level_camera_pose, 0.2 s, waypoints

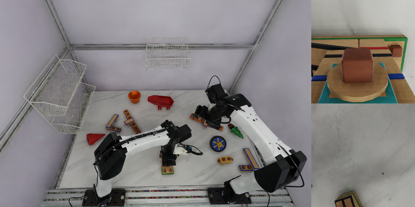R 240 644 430, -20 94 29, 87 30 -38, 87. L 61 772 295, -2 100 -1, 7 -1 -100, 87. Camera 878, 0 76 65, 100 0 0
R560661357480594529587530462087 L515693324498600499507499400087

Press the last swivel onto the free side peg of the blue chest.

R558661358479594528590530467055 L516693324498600499507499400087
